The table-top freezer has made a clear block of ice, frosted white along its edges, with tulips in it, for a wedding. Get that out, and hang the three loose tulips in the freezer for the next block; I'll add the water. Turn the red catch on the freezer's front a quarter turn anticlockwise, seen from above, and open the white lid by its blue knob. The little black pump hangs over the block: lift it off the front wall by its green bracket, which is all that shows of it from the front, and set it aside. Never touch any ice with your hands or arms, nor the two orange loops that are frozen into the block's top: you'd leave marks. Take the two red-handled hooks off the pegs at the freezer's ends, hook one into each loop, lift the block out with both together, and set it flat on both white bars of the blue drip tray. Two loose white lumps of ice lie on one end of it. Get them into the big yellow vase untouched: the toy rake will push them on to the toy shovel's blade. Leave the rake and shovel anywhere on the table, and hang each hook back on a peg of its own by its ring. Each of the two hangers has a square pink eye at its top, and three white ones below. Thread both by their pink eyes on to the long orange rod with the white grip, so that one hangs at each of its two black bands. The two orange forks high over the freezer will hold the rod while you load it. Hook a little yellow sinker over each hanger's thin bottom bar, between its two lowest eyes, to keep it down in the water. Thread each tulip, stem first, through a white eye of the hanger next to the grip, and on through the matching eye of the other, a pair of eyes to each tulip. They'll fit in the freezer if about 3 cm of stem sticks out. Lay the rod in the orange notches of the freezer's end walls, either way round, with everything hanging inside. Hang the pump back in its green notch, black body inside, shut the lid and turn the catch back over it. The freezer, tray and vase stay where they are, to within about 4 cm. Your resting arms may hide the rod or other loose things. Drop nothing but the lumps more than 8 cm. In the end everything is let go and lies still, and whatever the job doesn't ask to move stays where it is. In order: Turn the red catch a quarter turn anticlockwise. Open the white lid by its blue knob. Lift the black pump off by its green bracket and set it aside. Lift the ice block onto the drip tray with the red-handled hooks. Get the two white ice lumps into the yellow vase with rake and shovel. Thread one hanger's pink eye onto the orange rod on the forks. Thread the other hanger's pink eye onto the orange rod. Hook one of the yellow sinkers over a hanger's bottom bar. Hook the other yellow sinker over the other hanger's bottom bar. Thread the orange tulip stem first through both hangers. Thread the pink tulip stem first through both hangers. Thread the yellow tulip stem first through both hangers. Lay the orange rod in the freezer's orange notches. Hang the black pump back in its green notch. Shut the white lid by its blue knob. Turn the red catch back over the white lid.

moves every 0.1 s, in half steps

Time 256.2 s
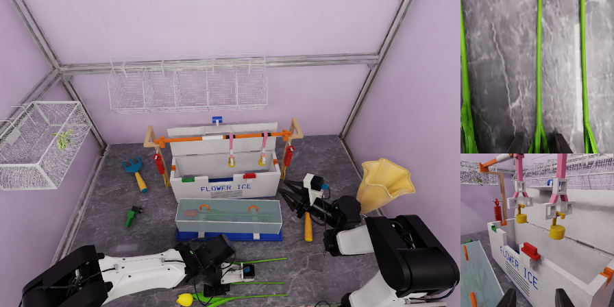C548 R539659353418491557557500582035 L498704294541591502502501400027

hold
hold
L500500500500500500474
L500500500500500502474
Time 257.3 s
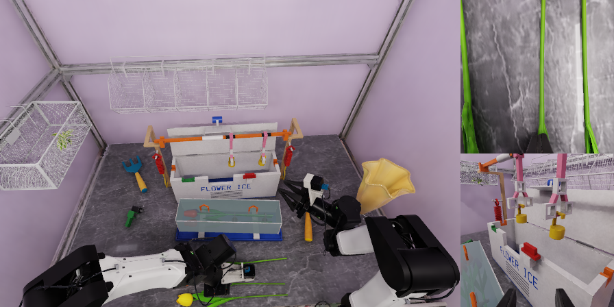C548 R539659353418491557557500582035 L498704294541591502502501400003

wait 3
L496490500
L496480500
L494454500
L490430501
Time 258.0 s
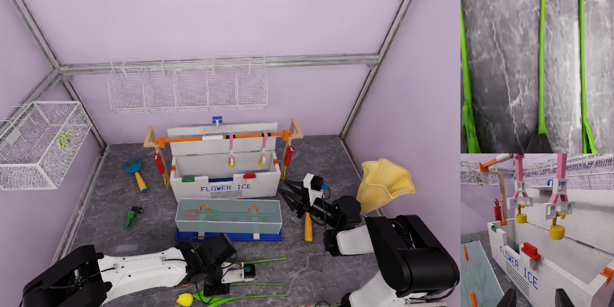C548 R539659353418491557557500582035 L497703294539592501502500400002

L492400504504500490499
L494382508509502484499
L494370508515506477499
L490364509517508471499
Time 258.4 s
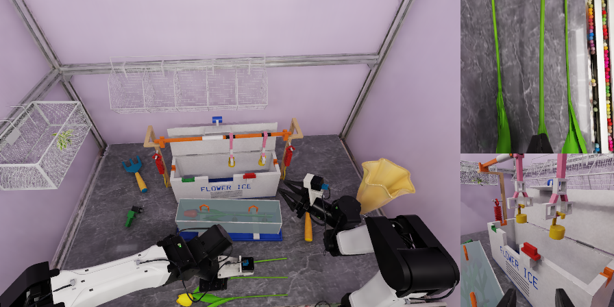C548 R539659353418491557557500582035 L497688294544590505502504400002

L483366511524508465499
L483366511528510463499
L481388519534510464499
L480406531538508466499
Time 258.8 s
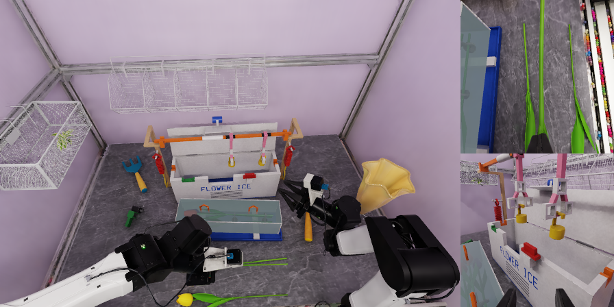C548 R539659353418491557557500582035 L493668298558579517503520402002

L477440553543504472499
L477466567547502476499
L472488577551498481499
L470490583557498483499
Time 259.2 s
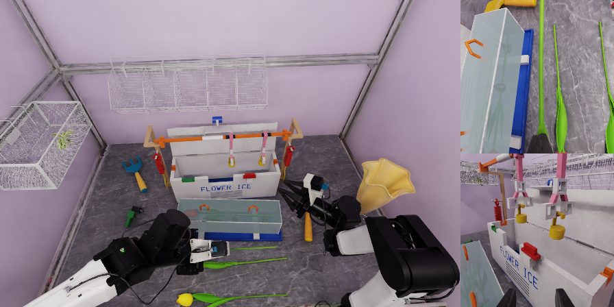C548 R539659353418491557557500582035 L486666307562571533508536407002

L468480584563496483499
L464470586567494485499
L458466584569492489499
L452464582570490493499
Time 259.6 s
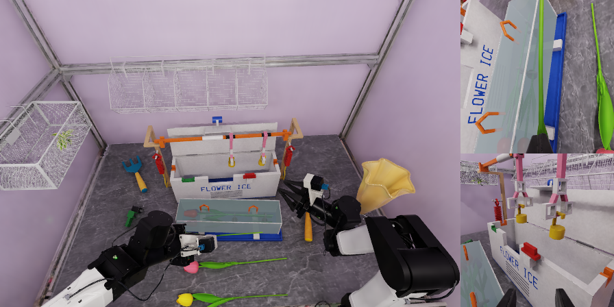C548 R539659353418491557557500582035 L478669317561561552513556418002

L446460575570490497499
L444456571570488499499
L444446573570488501499
L446438573570488503499
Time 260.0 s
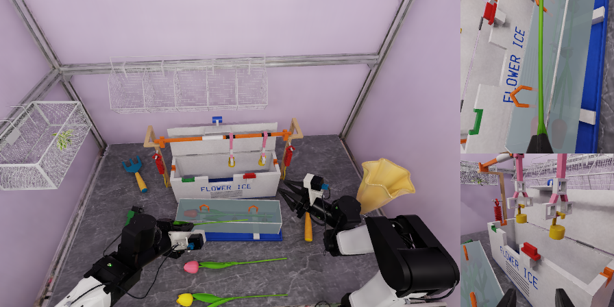C548 R539659353418491557557500582035 L469669327554548569517575436002

L450424578568488505499
L454416580566490509499
L471428559554494507499
L473424559552496507499
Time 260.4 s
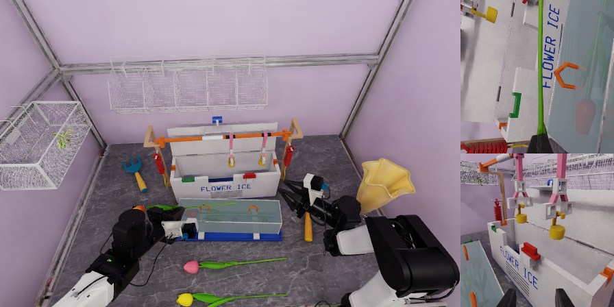C548 R539659353418491557557500582035 L462664337547535581516587453002

L475416563552496509499
L471418565550496508499
L472406571552498509499
L474392577556500509499
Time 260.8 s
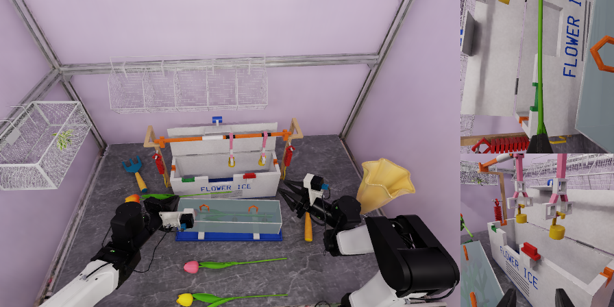C548 R539659353418491557557500582035 L457661347541528587512593464002

L474386583556500509499
L483402557548502506499
L479406553548502508499
L475412553548500510499
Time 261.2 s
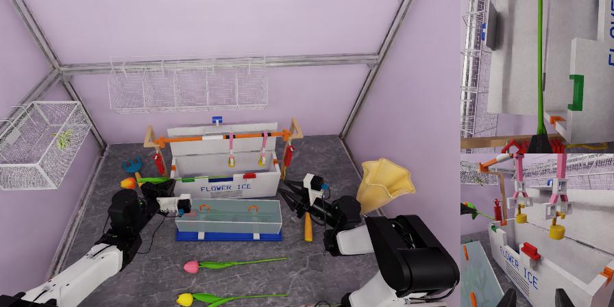C548 R539659353418491557557500582035 L453655357539518590508597477002

L469416563547498512499
L474420549544500510499
L488426541540502510499
L498430536536502508499
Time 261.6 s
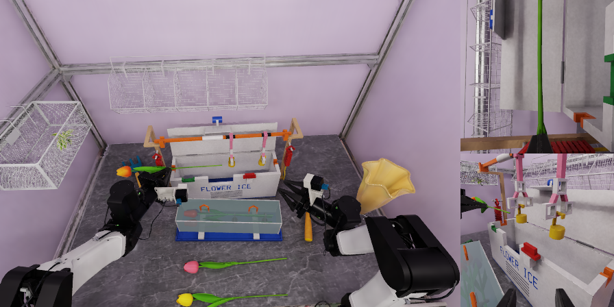C548 R539659353418491557557500582035 L449652366536511593503599487002

L502438536532502506499
L503444530530502505499
L501446522528502503499
L503446518526502503499
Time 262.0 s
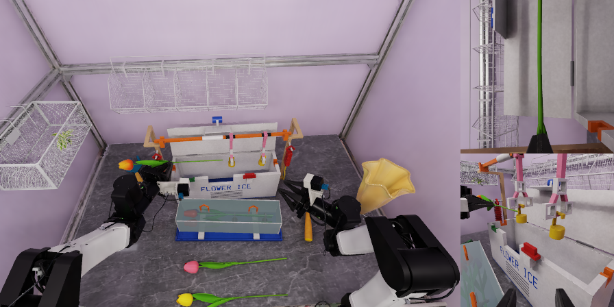C548 R539659353418491557557500582035 L450651371536508593501600491002

L507448516524502501499
L509450514522502501499
L509454514520500501499
L507456512520500501499
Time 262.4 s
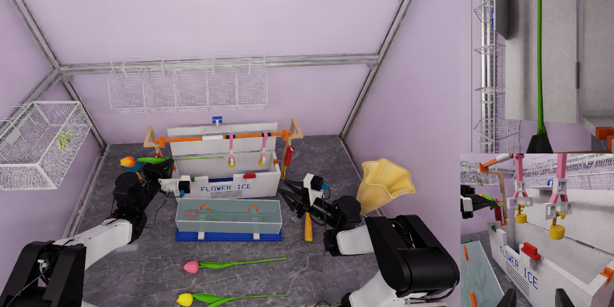C548 R539659353418491557557500582035 L451650373536507593501600493002

L506456508520500501499
L500456504518500499499
L498454502518500499499
L500454502518500499499
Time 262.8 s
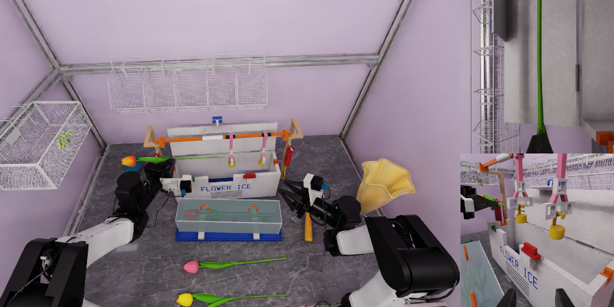C548 R539659353418491557557500582035 L451650374536506593500600493002

L500452502518500499499
L500458500518500499499
L500458500516500499499
L500460500516500499499
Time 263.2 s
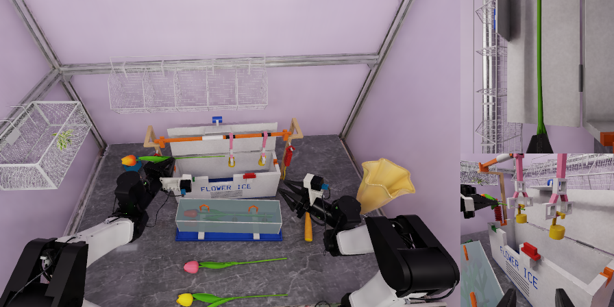C548 R539659353418491557557500582035 L451649374536504593501600496002

L500462500516500501499
L498478500508500500499
L498504496
L498518496492500502499
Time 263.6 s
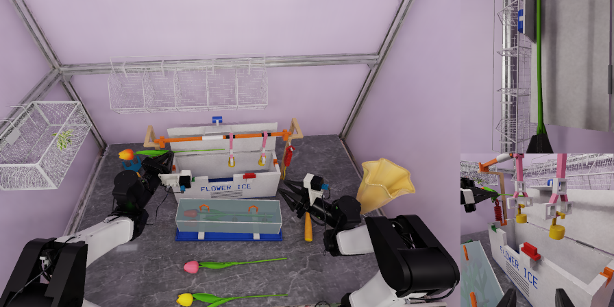C548 R539659353418491557557500582035 L451643374536495593501600505002

L500518496492500502499
L500518496492500502499
L500520498492500500499
L498520498492500500499
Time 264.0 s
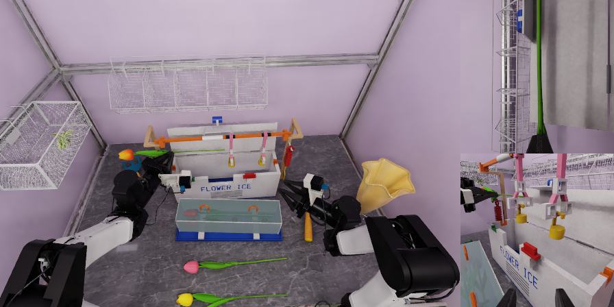C548 R539659353418491557557500582035 L451643374536497593500600503002

L500516498494500500499
L500514498
L500510498
L498508498
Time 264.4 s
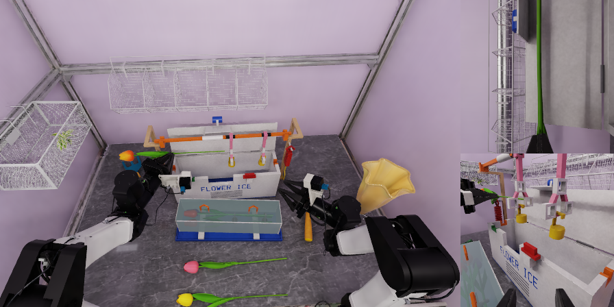C548 R539659353418491557557500582035 L451644374536498593500600502002

L500504498
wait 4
L502500500
L506500498
L512500499
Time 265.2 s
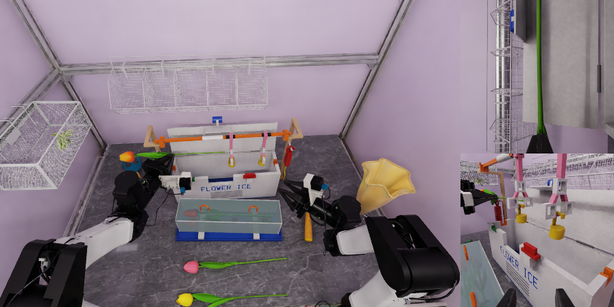C548 R539659353418491557557500582035 L451645374536499593500600501002

L520500499
L524498501
L522496503
L514496505
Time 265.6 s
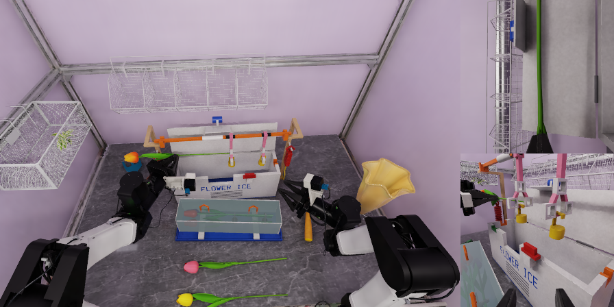C548 R539659353418491557557500582035 L455645373537499593500600501002

L512496507
L514496507
L516496507
L514496509
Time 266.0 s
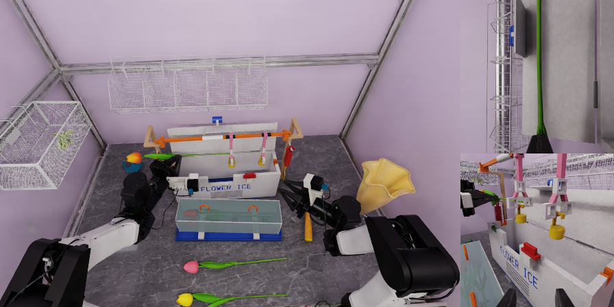C548 R539659353418491557557500582035 L457645373537499593500600501002

L511496511
L507496510
L505496510
L503496510
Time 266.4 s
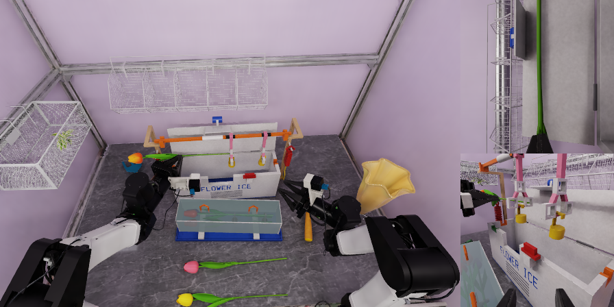C548 R539659353418491557557500582035 L458645372537499593500600501002

L503496510
L503496510
L503496510
L504496508
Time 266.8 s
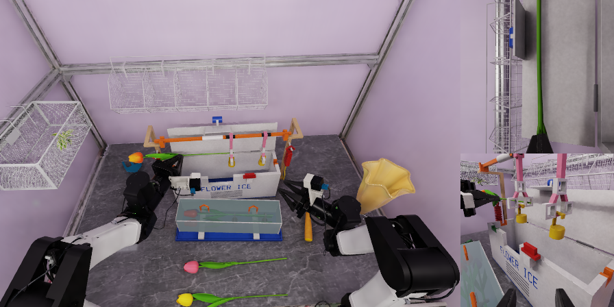C548 R539659353418491557557500582035 L458645373536499593500600500002

L502496506
L500496502
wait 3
L508496500
L514496501
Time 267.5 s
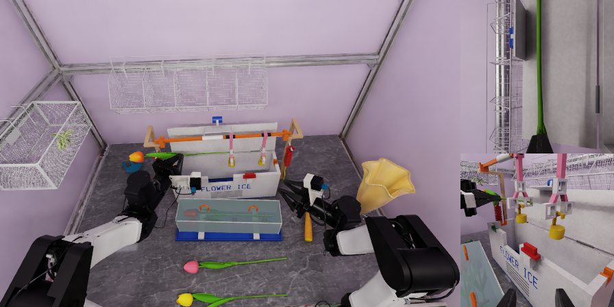C548 R539659353418491557557500582035 L459645374536499593501600501002

L532496502
L546498502
L556498503
L552500503500496502499
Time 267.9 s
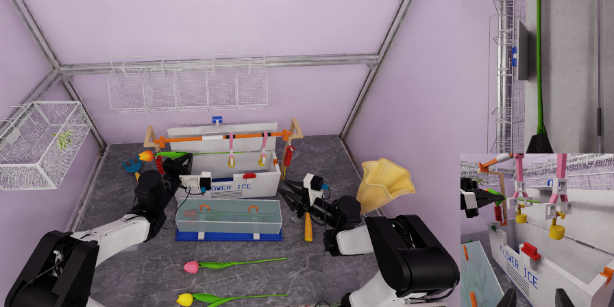C548 R539659353418491557557500582035 L468644374538498592501600501002

L532500504500494502499
L522502503498492504499
L518504505498492504499
L520504505498494504499
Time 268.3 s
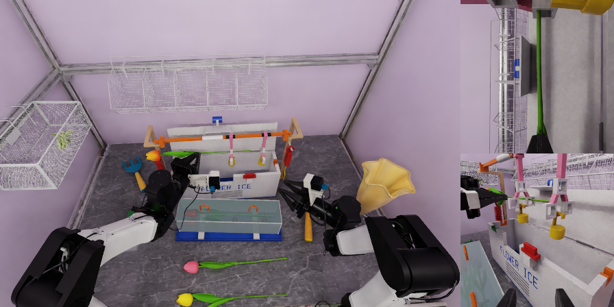C548 R539659353418491557557500582035 L473644374537498593501600502002

L522506503
L514506503
L512506503
L514506503
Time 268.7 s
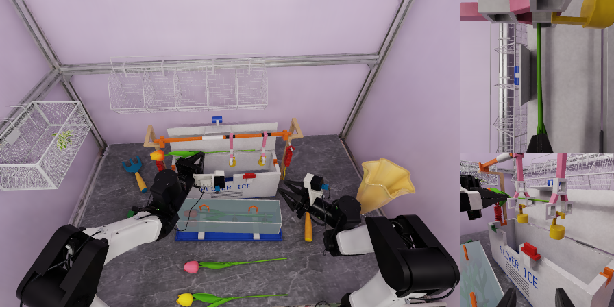C548 R539659353418491557557500582035 L476643374536498593501600502002

L516506501
L516506501
L510506500
L504506502
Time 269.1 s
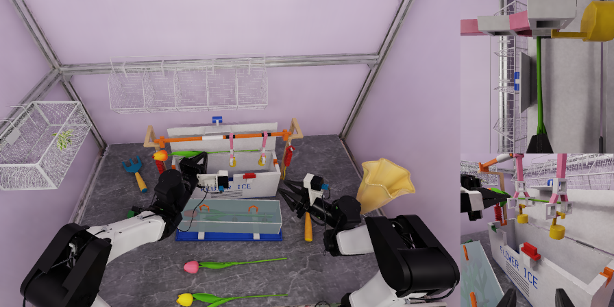C548 R539659353418491557557500582035 L478643374536498593500600502002

L500506502
L500506502
L500506500
L500506500
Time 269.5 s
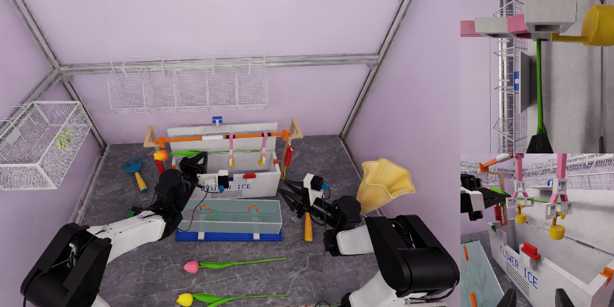C548 R539659353418491557557500582035 L478644374535499594500600501002

L500506500
hold
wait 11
L504500500
L506502500
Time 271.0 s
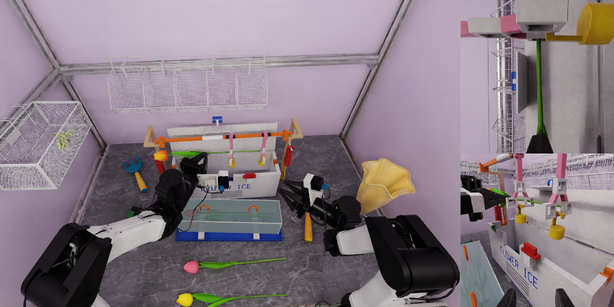C548 R539659353418491557557500582035 L478644374535500594499600501002

L514502501
L518498501
L516494501
L514492503
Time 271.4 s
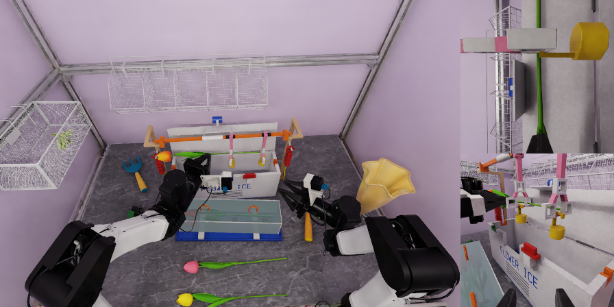C548 R539659353418491557557500582035 L481645374536500593499600500002

L512494503
L512494503
L512494503
L512494503
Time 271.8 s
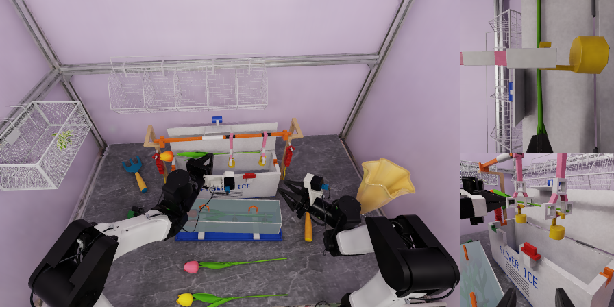C548 R539659353418491557557500582035 L483645374536500593499600500002

L508494502
L504494502
L500492502
L500492502
L500494502
L500494502
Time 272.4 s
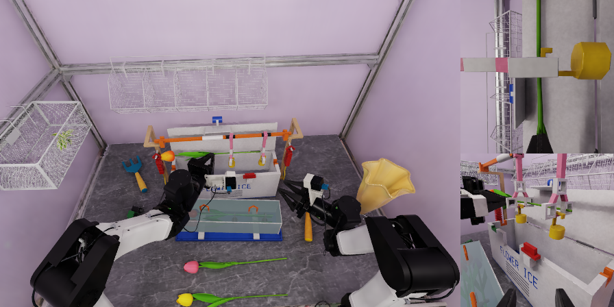C548 R539659353418491557557500582035 L484645375536500593499600500002

L500494502
hold
hold
hold
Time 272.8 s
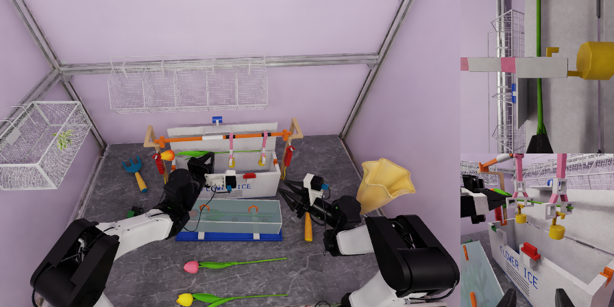C548 R539659353418491557557500582035 L484644375535499594499600501002

hold
L504502498
L508502498
L520500499
L526500499500498500499
L522500501
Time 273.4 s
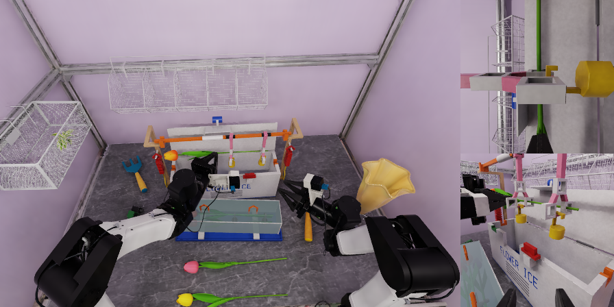C548 R539659353418491557557500582035 L487644375536499593499600501002

L518500501
L512502501
L512502501
L514502501500496502499
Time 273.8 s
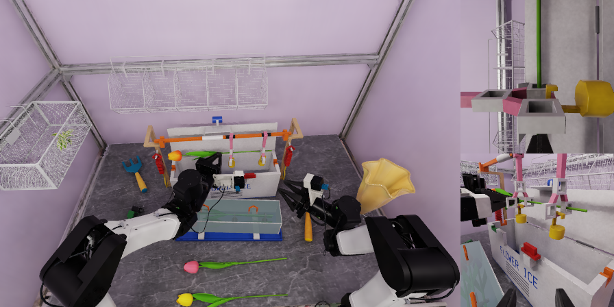C548 R539659353418491557557500582035 L490644375535499594499600501002

L510500500
L510500502
L510500500
L508502502
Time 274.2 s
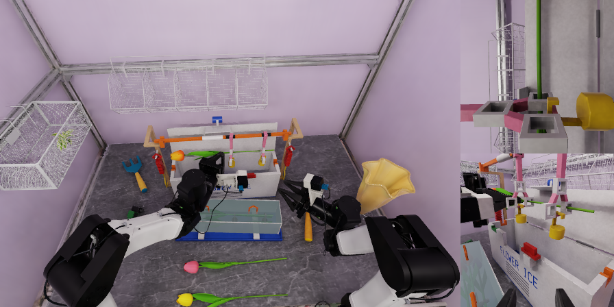C548 R539659353418491557557500582035 L492644375534499594498600501002

L506504500
hold
hold
hold
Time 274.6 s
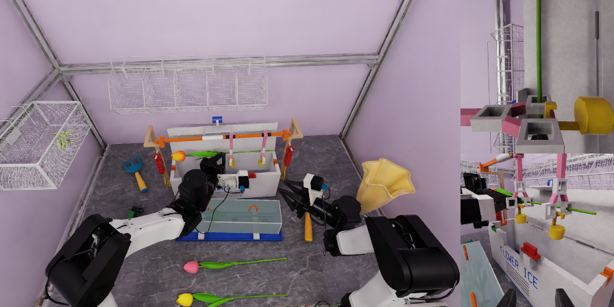C548 R539659353418491557557500582035 L492644375533500594498600501002

hold
L500500500498500500525
L500500500498500500525
L500500500500500500517
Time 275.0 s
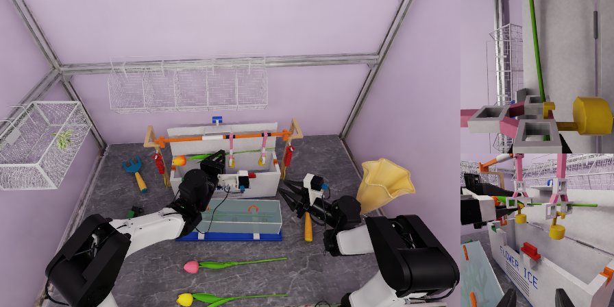C548 R539659353418491557557500582035 L492645375533500594498600500026

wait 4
L500498498
L491498476
L484498455
L475502433492502498500
